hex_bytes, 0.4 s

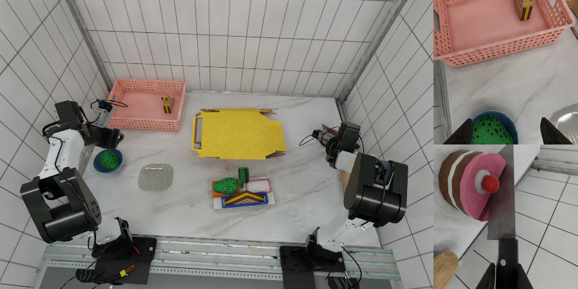R 508 756 534, 57 52 64, 21 -84 50, 20. L -368 694 512, 19 77 61, 95 1 -31, 74. Camera 856, 1 83 56, 100 -1 0

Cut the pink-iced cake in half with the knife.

8088067FF7FC7FE7F8FFF80080080080080080031B
